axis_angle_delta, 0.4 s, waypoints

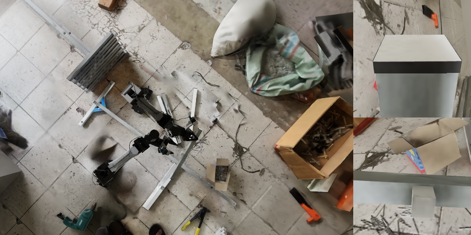R 354 94 210, 96 2 -29, -4 -97 -22, 59. L 451 217 221, 95 2 -32, 31 -29 91, 24. Camera 326 233 1392, -3 4 -100, 91 42 -1

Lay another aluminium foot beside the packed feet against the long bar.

right position: 0.2 -0.3 1.2; rotation: 0.56 -0.66 -0.50 1.9; gripper: 6.0
left position: 0.3 -0.2 1.3; rotation: -0.40 -0.91 0.05 3.3; gripper: 0.0
